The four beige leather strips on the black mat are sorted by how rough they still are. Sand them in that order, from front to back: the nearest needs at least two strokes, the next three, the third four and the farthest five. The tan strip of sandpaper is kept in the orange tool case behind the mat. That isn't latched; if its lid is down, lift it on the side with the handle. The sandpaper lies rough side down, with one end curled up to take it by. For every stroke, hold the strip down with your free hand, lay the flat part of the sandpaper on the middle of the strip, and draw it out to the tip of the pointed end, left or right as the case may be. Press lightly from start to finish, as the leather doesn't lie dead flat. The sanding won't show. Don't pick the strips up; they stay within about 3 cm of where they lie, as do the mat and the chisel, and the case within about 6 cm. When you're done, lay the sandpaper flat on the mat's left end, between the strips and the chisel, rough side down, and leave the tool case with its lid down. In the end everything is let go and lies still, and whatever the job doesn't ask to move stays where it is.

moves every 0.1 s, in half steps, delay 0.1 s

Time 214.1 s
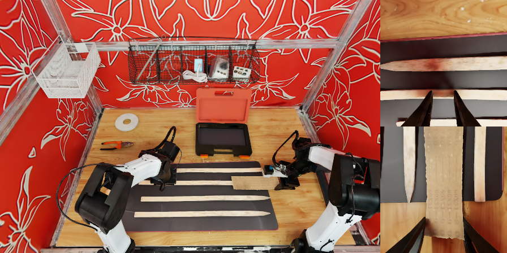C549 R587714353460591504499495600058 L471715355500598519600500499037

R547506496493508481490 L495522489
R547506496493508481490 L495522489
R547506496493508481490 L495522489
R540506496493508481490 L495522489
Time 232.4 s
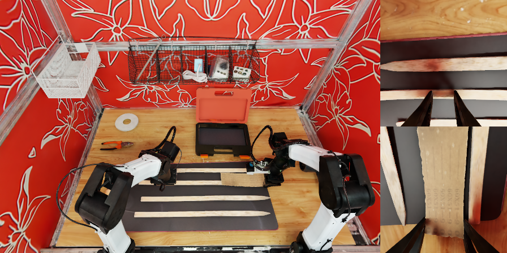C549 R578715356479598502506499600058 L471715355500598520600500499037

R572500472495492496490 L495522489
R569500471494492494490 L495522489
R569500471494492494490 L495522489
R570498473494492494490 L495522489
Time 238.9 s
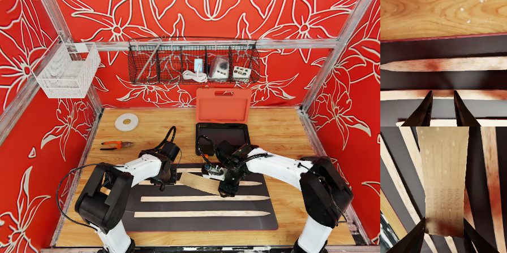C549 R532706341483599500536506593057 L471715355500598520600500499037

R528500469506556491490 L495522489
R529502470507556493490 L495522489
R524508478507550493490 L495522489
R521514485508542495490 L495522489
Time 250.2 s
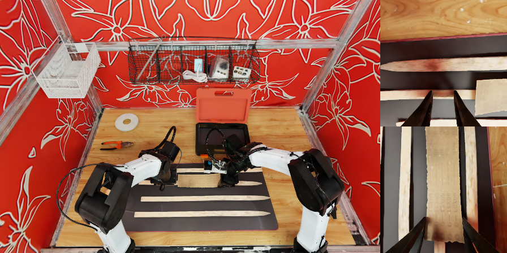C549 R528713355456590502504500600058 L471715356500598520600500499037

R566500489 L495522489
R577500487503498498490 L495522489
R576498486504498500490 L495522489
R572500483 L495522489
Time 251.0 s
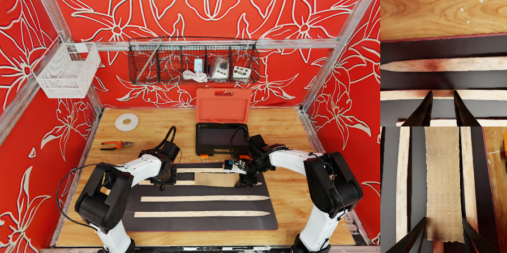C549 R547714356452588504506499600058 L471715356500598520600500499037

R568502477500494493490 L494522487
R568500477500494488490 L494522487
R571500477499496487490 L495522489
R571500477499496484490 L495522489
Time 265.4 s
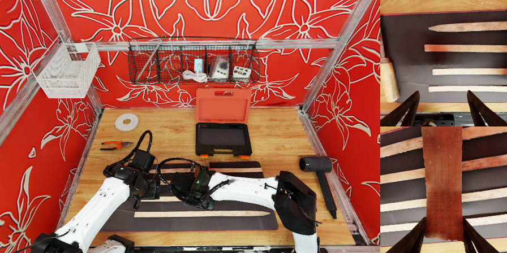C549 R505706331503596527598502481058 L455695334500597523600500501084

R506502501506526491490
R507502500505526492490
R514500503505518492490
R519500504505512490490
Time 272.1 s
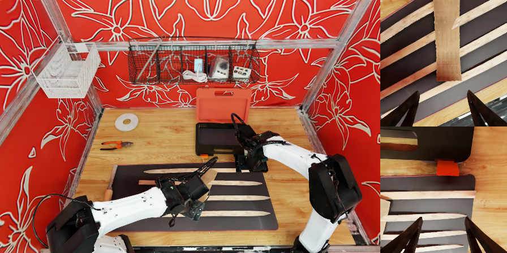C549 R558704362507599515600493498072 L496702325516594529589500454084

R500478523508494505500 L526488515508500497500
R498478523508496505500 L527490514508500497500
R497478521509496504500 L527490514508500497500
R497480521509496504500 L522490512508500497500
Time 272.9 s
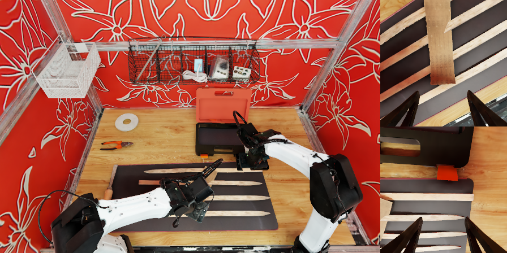C549 R558702364505598517600494501072 L499703325517594530587499451084

R497492502 L511488514506496499500
R500496500 L507490512505496497500
L504494507
R501504497 L502498503
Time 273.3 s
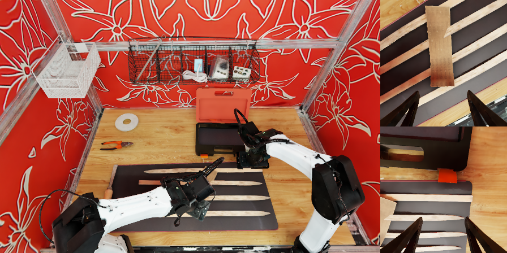C549 R558700365504598519600496501072 L501701326518593532588500452084

R501504497
R501504494
R501504494
R501504494
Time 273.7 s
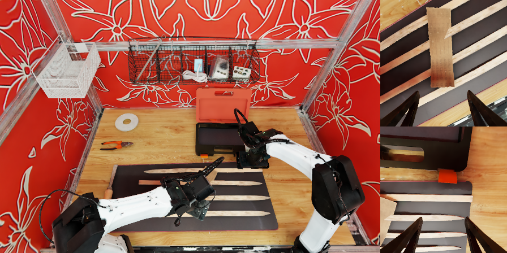C549 R558701365504598519600496501072 L501701327518593533588500453084

R501504494
R501502497
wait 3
L500510504501500502500
L503518508503498501500
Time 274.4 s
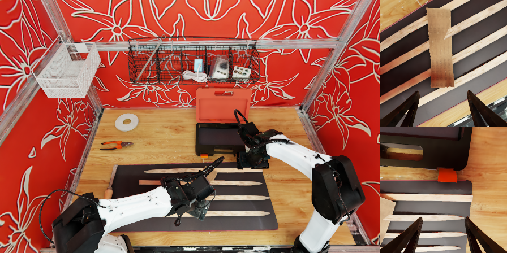C549 R558701365504598519600495501072 L501701327518593533588499453084

L504534514506496501500
L502542518507496500500
L497548514508494502500
L494538509506496501500
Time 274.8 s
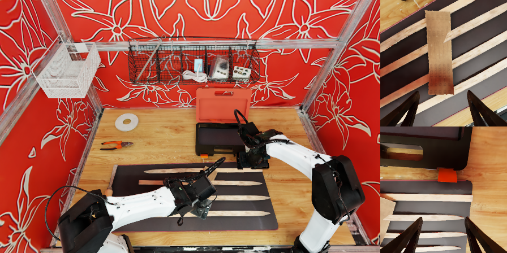C549 R558701365504598519600495501072 L503705329518592535589500454084

L494530506504496500494
L493528504503498501494
L491532501
L488536500
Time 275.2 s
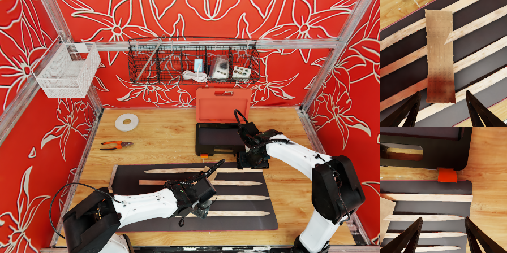C549 R558701365504598519600495501072 L504708330519591538589500455079

L487532498
L486530497
L487530494
L487528494
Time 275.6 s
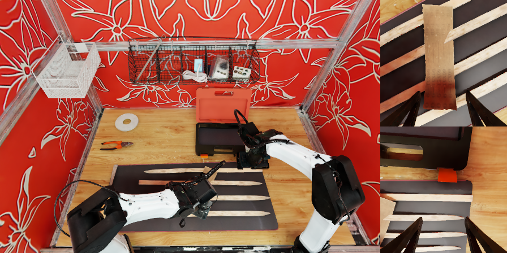C549 R558701365504598519600495501072 L504711331519590538589500455079

L485524495
L485518495
L484516493
L483516492
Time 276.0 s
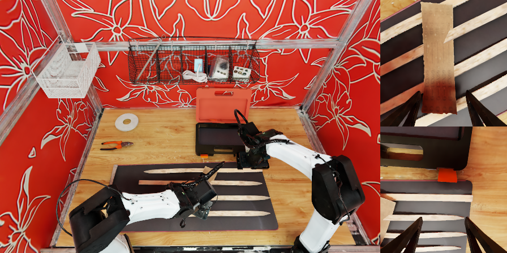C549 R558701365504598519600495501072 L504712331519590539589500455079

L483516492
L484514493
L491508496
L494504499
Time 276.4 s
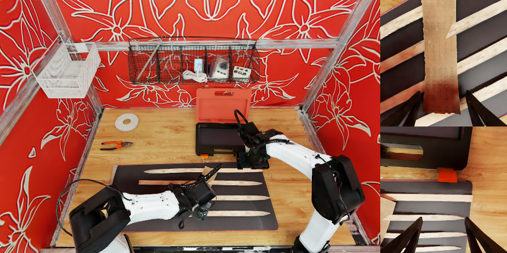C549 R558701365504598519600495501072 L503714330518591538589501455079

hold
hold
hold
L500500500502500499488
L500500500502500499488
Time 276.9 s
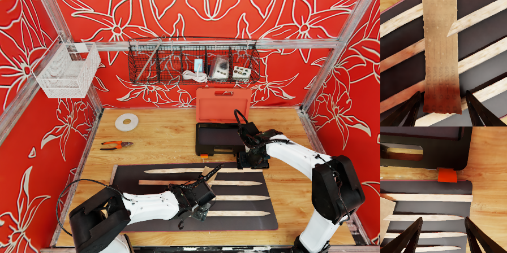C549 R558701365504598519600495501072 L502714330517591538589502455076

L500500500502500499493
hold
L503496501
hold
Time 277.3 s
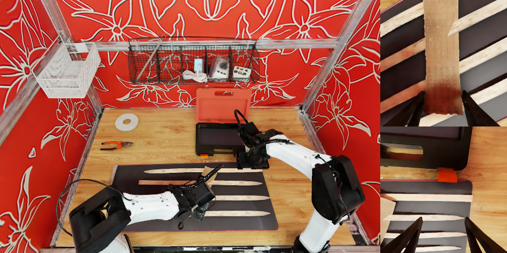C549 R558701365504598519600495501072 L502714330517591538590502455067

L502498499500500500476
L500498500500500500476
L501498502500500500484
L500498500500500500485
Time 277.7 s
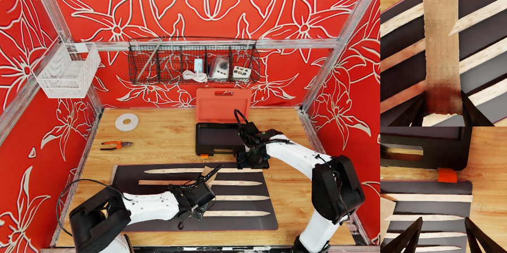C549 R558701365504598519600495501072 L502714330517591538590502456058

L502498499500500500485
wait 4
L501488502
L501480502
L500462504500502500490
L501446509502506499490
L500444523501518497490
L496454535499528498490
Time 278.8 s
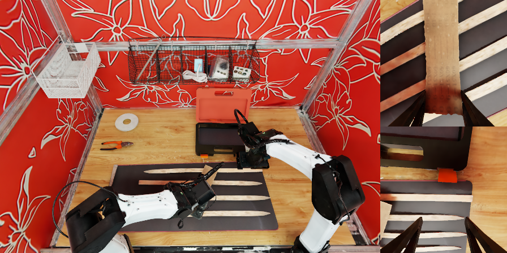C549 R558701365504598519600495501072 L502710331517591539589502454058

L493476545496542500490
L497488544496554500490
L504490547494562499490
L511492548496566498490
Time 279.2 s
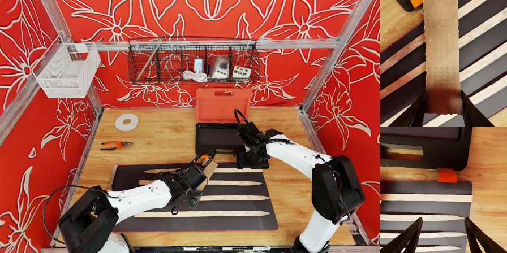C549 R558701365504598519600495501072 L498706339521591535582503443058

L515494550495568496490
L513496548497570495490
L512496546497570495490
L511496545497570495490
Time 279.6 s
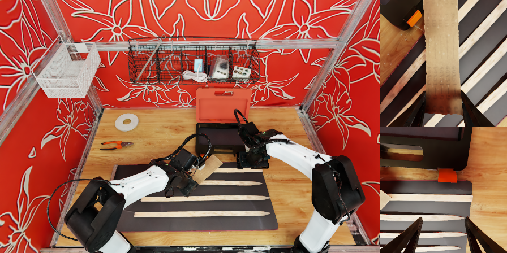C549 R558701365504598519600495501072 L496705349528592528565503424058

L513498544494570494490
L510500543494570494490
L508504540493568493490
L505508535493568493490
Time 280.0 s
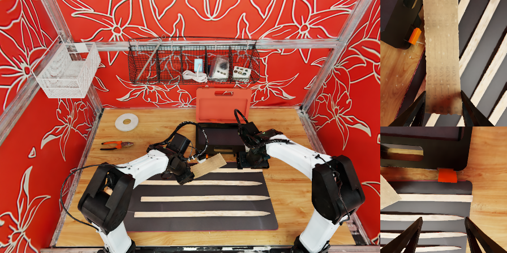C549 R558701365504598519600495501072 L495705360534592518541503409058

L505510530491566494490
L505512527490562492490
L508510516490552492490
L507508503490542492490
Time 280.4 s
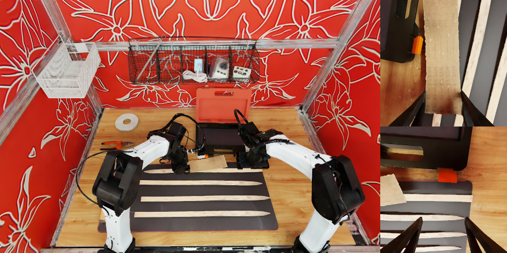C549 R558701365504598519600496501072 L493707369536593508516502401058

L510504489492528491490
L512500485491518489490
R494502501499500498465 L512500485491512489490
R489504505500500500465 L513500490491508489490
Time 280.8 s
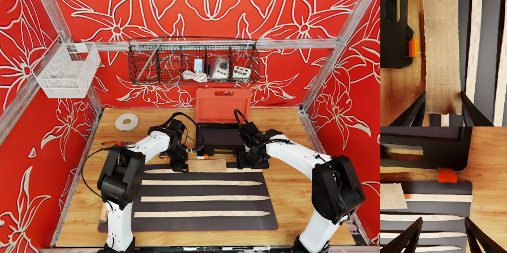C549 R558701365504598519600496501064 L493708370536593503503502400058

R477508512499500498482 L512500493491506489490
R470516512 L512500493491504489490
R470520509 L510502494494502490490
R477522505493500497500 L507500493496502493490
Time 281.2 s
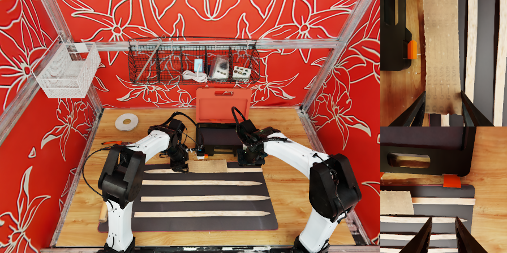C549 R555700368503598521600497500038 L493708370538592500501500400058

R482520504 L507500496
R482520504 L502500496
R481520500495498496500
R485520498495498496500
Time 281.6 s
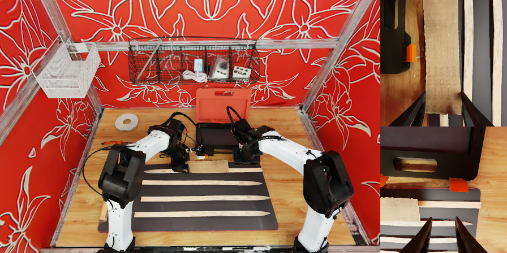C549 R551701370503598521600497500038 L494707369541591499500498400058

R486520500495500496500
R487520501495500496500
R490520499495500496500
R495518496495498496500
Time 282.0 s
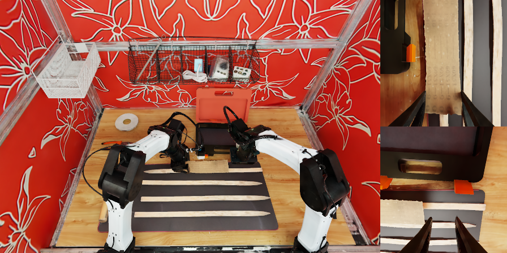C549 R549701371502598521600497500038 L494707369541591499500498400058

R499518494495500496500
R499516494495498496500
R500516496495498496500
R500516496495498496500
R501516494495498496500
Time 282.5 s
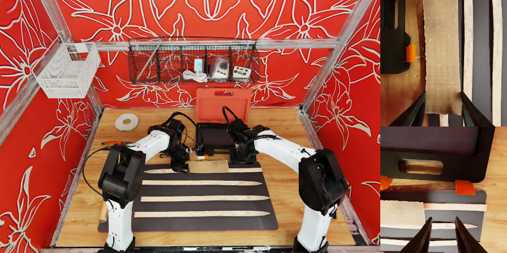C549 R548702371503598520600497500038 L494707369541591499500498400058

R501510494
R501504497
hold
hold
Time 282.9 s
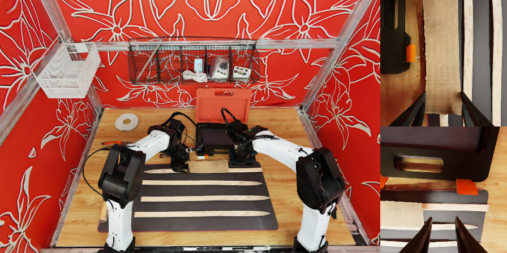C549 R548703370504598519600496500038 L494707369541591499500498400058

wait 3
R499508498 L500504500
R501518497 L499504498
R499536494 L500508496498500501490
R501554490 L500512493496502500490
R501562490 L499516491494502501490
R500560493 L499520491494502501490
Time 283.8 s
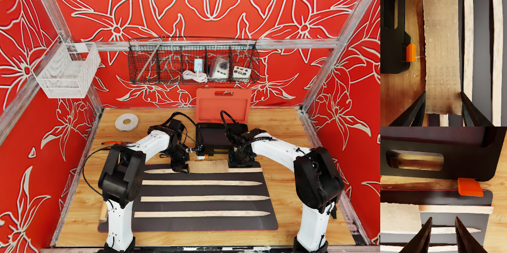C549 R549708369504598518600495501038 L494708369541591498500498400058

R498548501 L499516491494502501490
R497542502 L500512493
R498532501 L500516493
R500528500 L499522494
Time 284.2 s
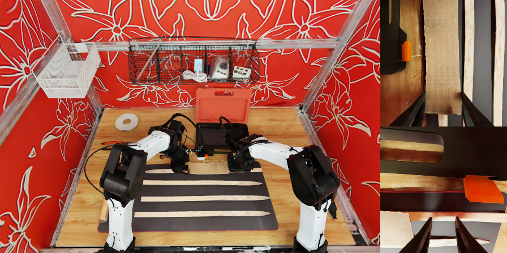C549 R549714369505598518600495501038 L494709369540592497500496400058

R501520497 L496526493
R502520496 L492528495
R502520496 L486522500
R502520496 L479518504
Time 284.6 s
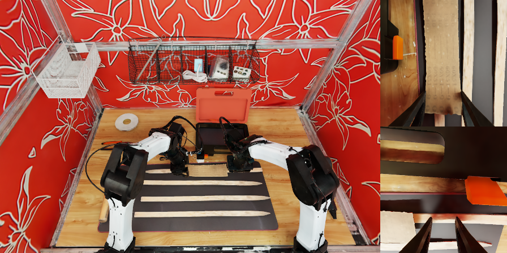C549 R548715369504598518600495501038 L493712367539592495500494400058

R502520496 L464514503
R502520496 L456510501
R502520496 L444508497501500497490
R502520496 L430504494
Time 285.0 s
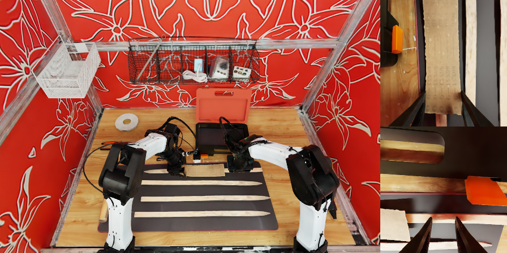C549 R548715369504598518600495501038 L490714368542590495499495400058

R502520496 L423502489
R502520496 L419500487502502503490
R502520496 L419500484
R502520496 L421502483499504503490
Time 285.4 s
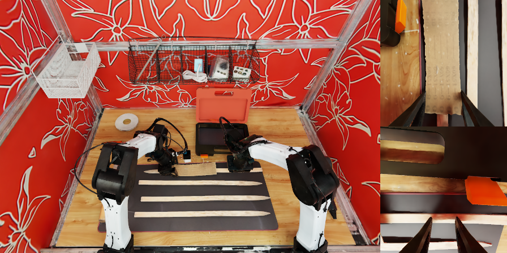C549 R548715369504598518600495501038 L480715369545589497501496400058

R502520496 L421502483
R502520496 L423504482498504504490
R502520496 L424502479497504507490
R502520496 L428502479497506507490
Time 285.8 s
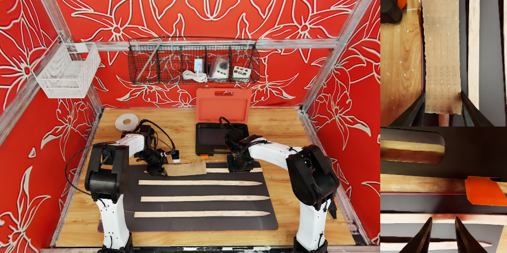C549 R548715369504598518600495501038 L469715369546589498502497400058

R502520496 L431500480496506509490
R502520496 L431500480496506512490
R502520496 L430500482496504512490
R502520496 L427500484496504512490
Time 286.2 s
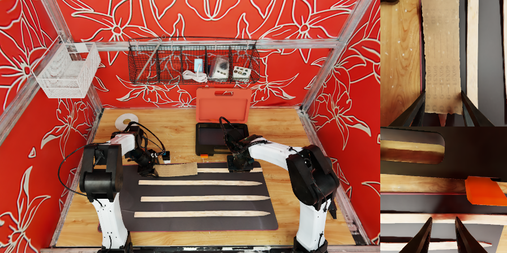C549 R548715369504598518600495501038 L459715368544590498501497400058

R502520496 L423500487496504512490
R502520496 L423500489497504511490
R502520496 L425502490496506509490
R502520496 L431502491497506507490
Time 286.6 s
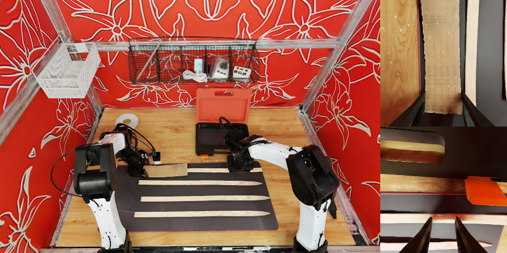C549 R548715369504598518600495501038 L448715367540592498502497400058

R502520496 L434504492497506507490
R502520496 L434504489497506507490
R502520496 L453504489496506505490
R502520496 L456504490494506506490
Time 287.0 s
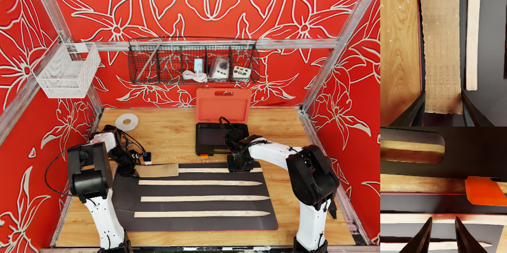C549 R548715369504598518600495501038 L438715368539592499502498400058

R502520496 L458504489494506506490
R502520496 L456504490494504506490
R502520496 L464504487494502506490
R502520496 L469504488494502506490
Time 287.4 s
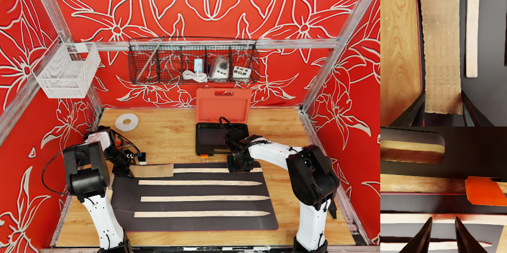C549 R548715369504598518600495501038 L432715368537593498501498400058

R502520496 L472504489494502506490
R502520496 L470504490493502504490
R502520496 L469504491493502504490
R502520496 L470504490493502504490
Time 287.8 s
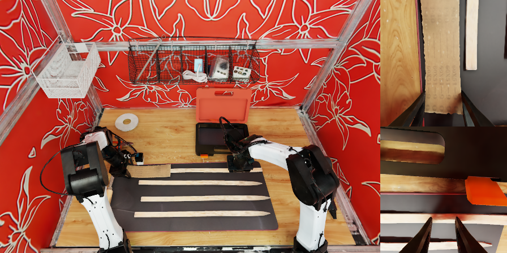C549 R548715369504598518600495501038 L429715367537593498501498400058

R502520496 L470504490496502505490
R502520496 L475504490496502505490
R502520496 L480504491495502503490
R502520496 L485504491495502503490
